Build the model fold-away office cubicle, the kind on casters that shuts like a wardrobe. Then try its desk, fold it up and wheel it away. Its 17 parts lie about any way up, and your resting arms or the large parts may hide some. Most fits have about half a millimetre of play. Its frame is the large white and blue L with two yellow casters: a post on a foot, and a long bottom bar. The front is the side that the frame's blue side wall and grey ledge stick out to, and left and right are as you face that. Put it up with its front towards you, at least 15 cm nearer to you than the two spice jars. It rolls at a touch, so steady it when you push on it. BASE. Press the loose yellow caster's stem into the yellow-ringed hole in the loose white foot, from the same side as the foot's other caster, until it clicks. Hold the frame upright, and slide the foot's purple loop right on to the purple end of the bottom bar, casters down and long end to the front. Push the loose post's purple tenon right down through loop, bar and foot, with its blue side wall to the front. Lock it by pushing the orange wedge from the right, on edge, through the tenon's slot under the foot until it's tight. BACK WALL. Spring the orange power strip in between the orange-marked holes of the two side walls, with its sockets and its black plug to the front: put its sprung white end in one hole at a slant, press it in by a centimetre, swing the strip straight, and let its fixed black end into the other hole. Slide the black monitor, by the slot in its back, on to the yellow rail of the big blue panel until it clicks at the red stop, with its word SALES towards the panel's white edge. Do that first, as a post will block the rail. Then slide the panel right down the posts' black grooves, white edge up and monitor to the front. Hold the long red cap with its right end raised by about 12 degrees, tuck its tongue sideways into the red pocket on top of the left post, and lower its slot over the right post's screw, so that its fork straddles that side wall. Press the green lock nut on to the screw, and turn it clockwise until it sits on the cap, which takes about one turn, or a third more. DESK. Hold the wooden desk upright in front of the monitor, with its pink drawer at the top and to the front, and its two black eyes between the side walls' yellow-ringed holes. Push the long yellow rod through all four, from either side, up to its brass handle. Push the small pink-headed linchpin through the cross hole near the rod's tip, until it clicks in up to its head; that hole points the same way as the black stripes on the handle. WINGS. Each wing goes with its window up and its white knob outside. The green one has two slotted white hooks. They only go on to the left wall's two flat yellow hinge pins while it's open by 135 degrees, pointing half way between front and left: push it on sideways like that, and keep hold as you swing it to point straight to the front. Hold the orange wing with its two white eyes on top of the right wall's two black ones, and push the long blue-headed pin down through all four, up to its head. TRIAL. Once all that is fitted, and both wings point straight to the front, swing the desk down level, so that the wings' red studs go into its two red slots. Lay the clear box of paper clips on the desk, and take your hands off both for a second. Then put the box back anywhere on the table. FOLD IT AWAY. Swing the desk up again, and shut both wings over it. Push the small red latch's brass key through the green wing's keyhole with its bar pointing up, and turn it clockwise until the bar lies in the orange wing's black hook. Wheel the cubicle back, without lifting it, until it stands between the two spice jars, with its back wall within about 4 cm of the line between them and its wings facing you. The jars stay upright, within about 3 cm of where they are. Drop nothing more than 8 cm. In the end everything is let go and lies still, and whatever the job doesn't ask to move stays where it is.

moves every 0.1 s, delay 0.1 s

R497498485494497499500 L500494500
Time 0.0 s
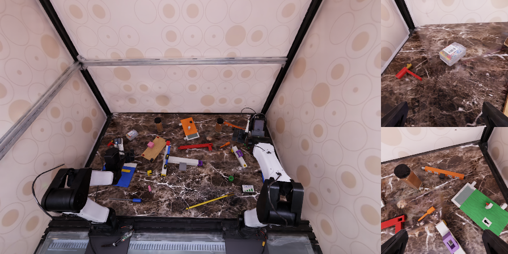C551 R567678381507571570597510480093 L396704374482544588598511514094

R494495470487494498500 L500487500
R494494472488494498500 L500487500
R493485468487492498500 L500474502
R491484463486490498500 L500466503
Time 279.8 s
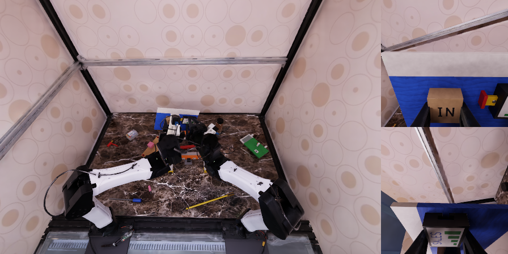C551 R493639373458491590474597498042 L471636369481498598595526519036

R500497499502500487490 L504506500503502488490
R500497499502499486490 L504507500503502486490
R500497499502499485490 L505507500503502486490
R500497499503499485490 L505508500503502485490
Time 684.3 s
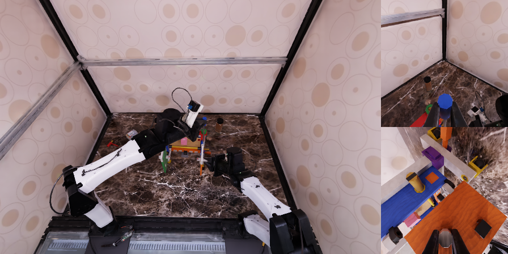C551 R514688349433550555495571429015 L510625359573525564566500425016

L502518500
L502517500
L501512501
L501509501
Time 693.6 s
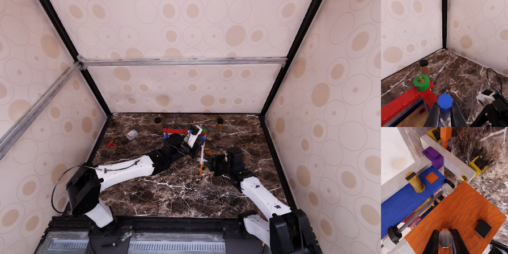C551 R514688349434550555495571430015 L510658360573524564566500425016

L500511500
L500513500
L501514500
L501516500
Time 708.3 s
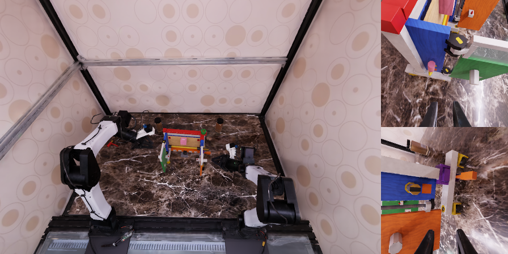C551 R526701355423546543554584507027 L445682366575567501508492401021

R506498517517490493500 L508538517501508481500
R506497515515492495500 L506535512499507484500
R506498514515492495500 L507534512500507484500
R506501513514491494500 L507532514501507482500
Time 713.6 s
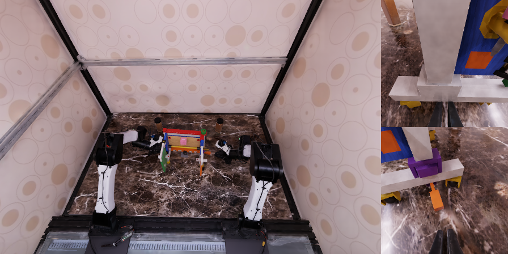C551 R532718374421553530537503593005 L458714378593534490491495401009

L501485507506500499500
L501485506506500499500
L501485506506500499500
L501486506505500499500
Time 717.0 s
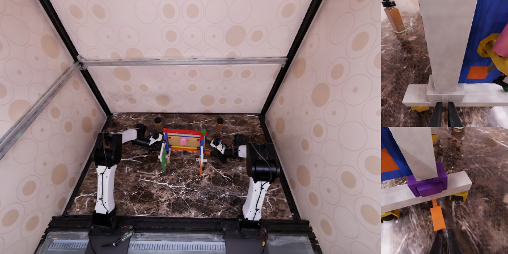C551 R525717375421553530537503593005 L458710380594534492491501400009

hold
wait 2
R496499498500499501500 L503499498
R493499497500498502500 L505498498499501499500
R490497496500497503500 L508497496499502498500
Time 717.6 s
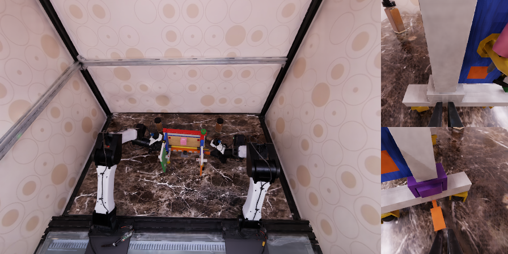C551 R525717375421553530537503593004 L458710380594534492491501400009

R488495496500496504500 L511495495500502497500
R485494494500494504500 L513494494499503496500
R482493493501493505500 L516492492499504495500
R480492492501492506500 L518491491499504494500
R479490492501492507500 L520490490499505494500
R478490491501491507500 L521490489499505493500
R477489491501491508500 L522489489499505493500
R477489491501491508500 L522489489499505493500
R477489491501491508500 L522489489499505493500
R477489491501491508500 L522489489499505493500
R477489491501491508500 L522489489499505493500
R485492493501493506500 L516492492499504495500
R490494495500495504500 L512494494500503496500
R494496496500496503500 L508496496500502497500
R497497498500498502500 L506497497500501498500
R497497498500498502500 L506497497
R500498498 L505498498500501499500
R503498498500498501500 L503498498
R506499499500499501500 L502499499500500500500
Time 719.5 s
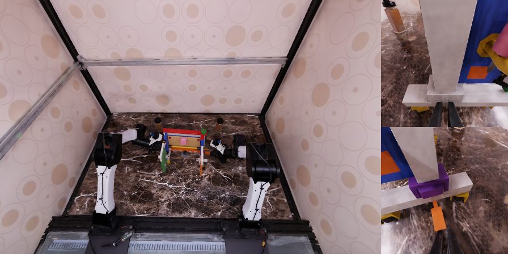C551 R525717375421553530537503593004 L458710380594533492491501400009

R508499499 L501500500
R510499500499500500500 L500500500
R510499501
R509498502
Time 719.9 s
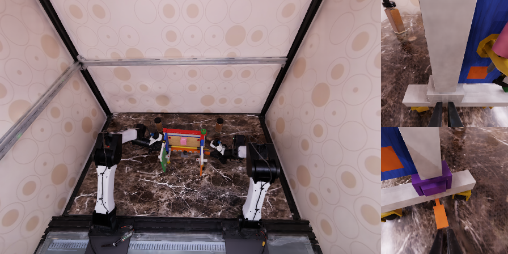C551 R525718374421554529537504593004 L458710380594533492491501400009

R507497503
R506496504
R506496504
R506496505
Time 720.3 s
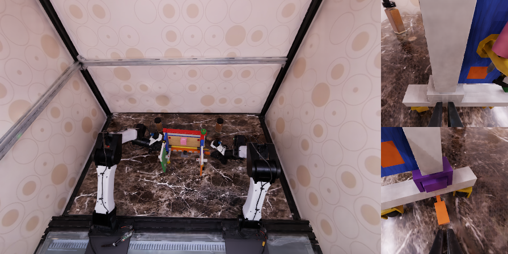C551 R526718374421554529537504593004 L458710380594533492491501400009

R504497504
R502498502
hold
hold
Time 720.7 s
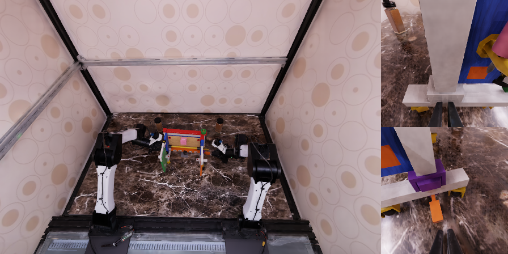C551 R527717375421554529537503593004 L458710380594533492491501400009

hold
hold
R507501499500500500540 L493501501
R514502499500500500540 L486501501
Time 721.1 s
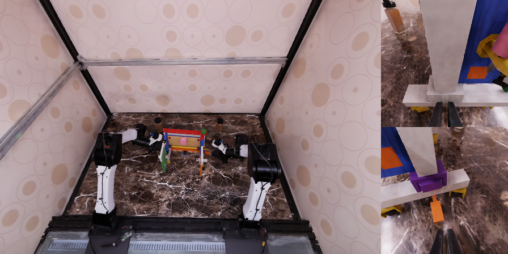C551 R527716375421553529536503593022 L458710380594533492491501400009

R516491496497502499524 L475501503499497502500
R513481492493502497500 L464500505498495505500
R503469489489503496500 L460499508496491508500
R497458489488504494500 L461499510496489511500
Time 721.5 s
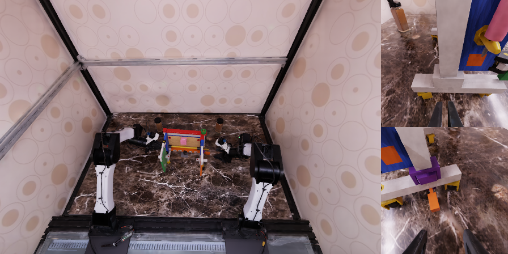C551 R532711374421555529538506592045 L450709382594533496496500400009

R495458489486505493500 L465500509495488514500
R493463485483507492500 L463497510494486516500
R491467482480508491500 L460492514496485518500
R493477481481507492500 L464490514498486516500
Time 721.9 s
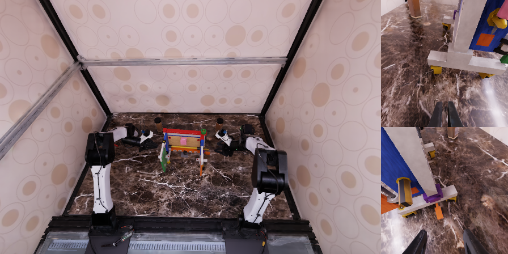C551 R530695373426561528543511590045 L440710385591542504508493401009

R494476480482509491500 L461492515497485517500
R494474479482510490500 L459494515496483518500
R494479481485509491500 L464495512496485516500
R493475480486512490500 L461492514497484516500
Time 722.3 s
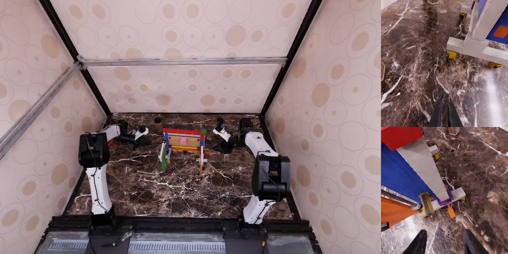C551 R527685370431568524549519585045 L430709389584553514522490403009

R493475477486515489500 L458491515497483517500
R494479480487514489500 L462491515498484516500
R493476481489517488500 L457488518498483517500
R494477480489521487500 L453485522499481519500
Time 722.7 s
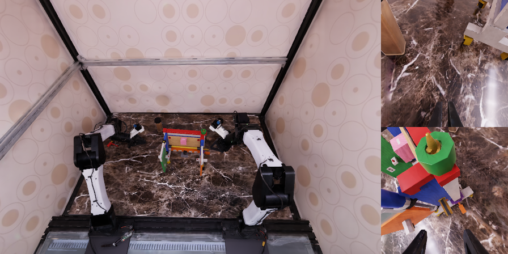C551 R524675364439575524558523578045 L421710392575562520536486408009

R496486483491519489500 L460484519500484516500
R496483484492521489500 L457484517499483517500
R497482485492523488500 L454483518498481518500
R498485489494520489500 L460484515498484516500
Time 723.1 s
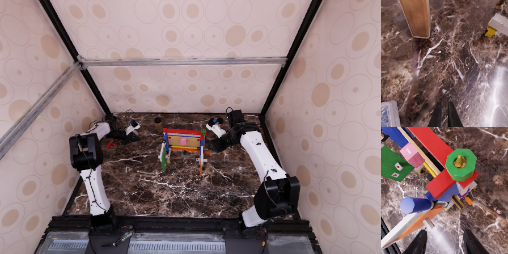C551 R520669358449582526572523566045 L411709397564572528550488414009

R497482487495521488500 L455483515498482517500
R499480485495524487500 L452485514496480518500
R500484489496521489500 L458487511497483516500
R499482486496522489500 L459494515497482516500
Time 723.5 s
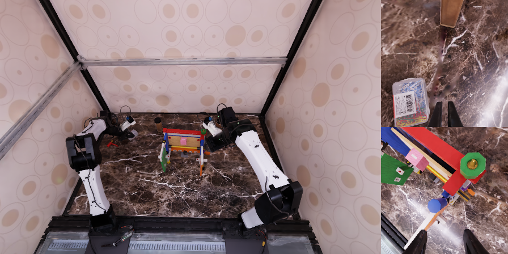C551 R515662353460587528582520554045 L400705402551579534563493423009

R501481484495526487500 L460505516495482516500
R497479481496528485500 L468506513496485513500
R495483480497530485500 L475508508497489510500
R498498480498533485500 L482507501497492507500
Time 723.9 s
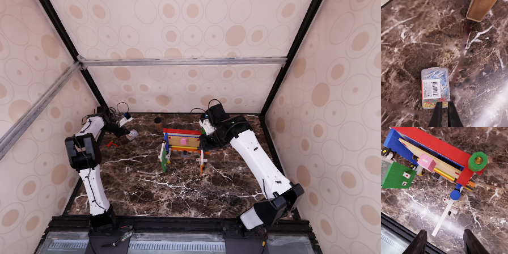C551 R510652346472591532591515538045 L394705405540584536571496430009

R500506482501534485500 L485504502499494506500
R501515486506532488500 L486503502499495506500
R502517493510530491500 L487503502500495505500
R504520498512526493500 L488502502500496504500
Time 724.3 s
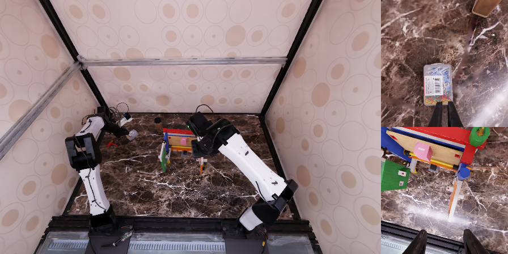C551 R506656338491594534599504516045 L393706405537586536573497432009

R505511504513520496500 L491501502501497503500
R503505508514516499500 L495500502
R502504510513513500500 L499500502
R501506509512511499500
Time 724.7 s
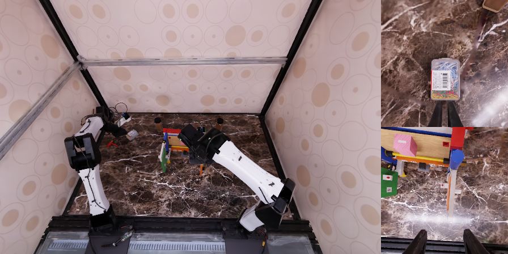C551 R507660336498592539600501502045 L390706406533587537576500435009

R500507508511509498500 L502500499
R500506508510508498500 L502499499
R501505508510507498500 L502498499
R501505508510507499500 L502498500
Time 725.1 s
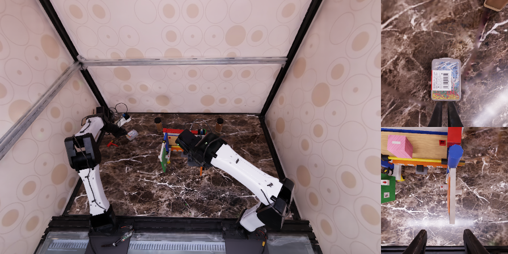C551 R506664336501591542600501496045 L390707405533587537576499435009

R502504507510506499500 L502497500
R502501507509505499500 L502497500
R502498508509504498500 L502498500
R502497508508504498500 L502498500
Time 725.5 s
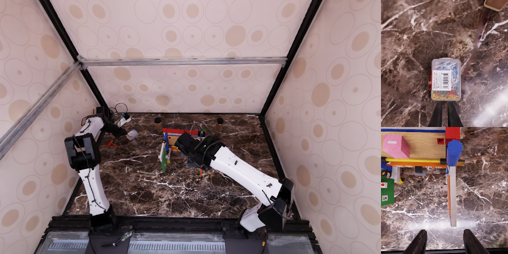C551 R506665336501590544600502494045 L390707405533587537576499435009

R503497507507503498500 L501498500
R503498507507503498500 L501497500
R503498506506502497500 L501497500
R503498504505502498500 L501498500
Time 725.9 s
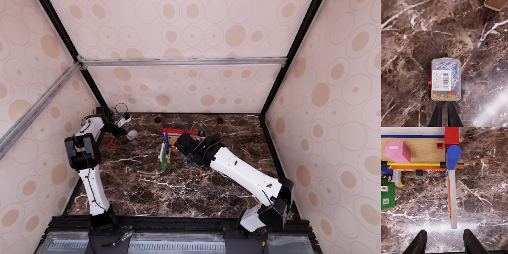C551 R506665337503588547600501492045 L390707405533587537576499435009

R503498503503501499500 L501498500
R502499502 L501498500
L501498500
L500497500
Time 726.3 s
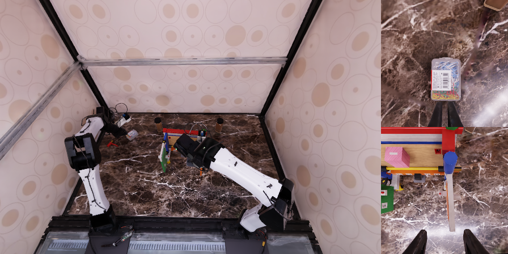C551 R506664338504587550600500491045 L390707405533587537576499435009

L500497500
L500497500
L501497500
L501498500
L500498500
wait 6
R500506503
R500512506
R500518508
R500521510
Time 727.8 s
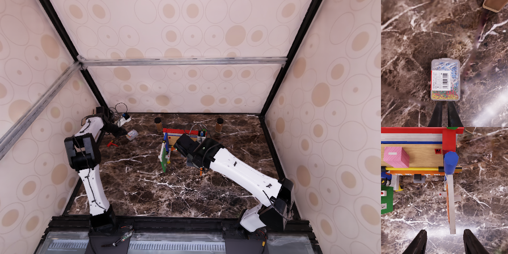C551 R506667338504587549600500491045 L390707405533587537576499434009

R498516509
R496510508
R495507507
R496508506
